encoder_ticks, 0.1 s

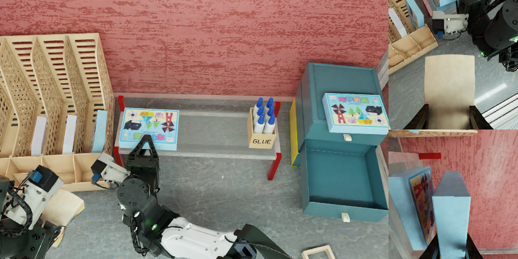R joints 54 131 88 43 57 -89, 450 86 198, 100 -3 1, -1 -1 100, 26. L joints -14 58 79 -77 6 11, 214 234 289, 51 -24 -82, -45 -89 -2, 47. Camera -22 -14 925, 58 -1 -82, 2 -100 2
2666,3534,3047,2542,2692,1033,26,1893,2706,2950,1175,2121,2178,47

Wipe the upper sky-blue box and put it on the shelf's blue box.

2670,3549,3053,2521,2696,1035,0,1895,2697,2931,1177,2135,2182,6
